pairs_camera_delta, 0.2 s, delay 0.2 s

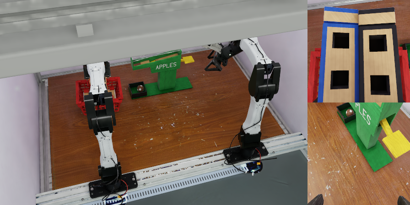R 265 -191 1418, -67 35 66, 27 -71 65, 89. L -261 -136 1368, -15 11 98, 98 -10 16, 69. Camera 1164, 1 -67 -74

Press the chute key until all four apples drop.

R: position x=+0 y=-4 z=-9 rotation rx=+1.0 ry=-1.6 rz=+0.7 grip=+1 | L: position x=+4 y=+14 z=+6 rotation rx=-2.1 ry=+2.7 rz=-0.5 grip=-10
